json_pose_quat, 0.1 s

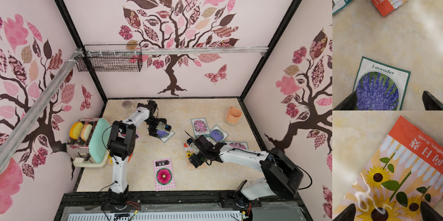R 222 -108 25, 28 23 -93, 64 -77 0, 86. L 374 92 69, -9 -50 -86, -87 47 -18, 85. Camera -129 73 881, 65 -1 -76, -2 -100 -1
{"right": {"position": [0.222, -0.108, 0.025], "rotation": [0.062, -0.924, -0.336, -0.173], "gripper": 0.086}, "left": {"position": [0.374, 0.092, 0.069], "rotation": [0.171, 0.475, -0.839, 0.204], "gripper": 0.085}}

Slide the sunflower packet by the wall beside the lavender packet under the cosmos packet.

{"right": {"position": [0.230, -0.105, 0.014], "rotation": [0.065, -0.925, -0.328, -0.179], "gripper": 0.085}}
